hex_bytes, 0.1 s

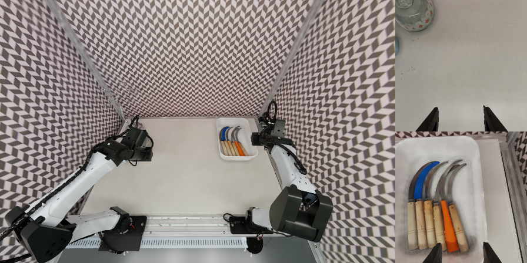R 324 594 436, 2 73 69, 100 -2 0, 39. L -270 595 329, 0 89 45, 100 1 -1, 46. Camera 798, -1 78 63, 100 1 0

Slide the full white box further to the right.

7FD80280780080080094680080080080080080082A
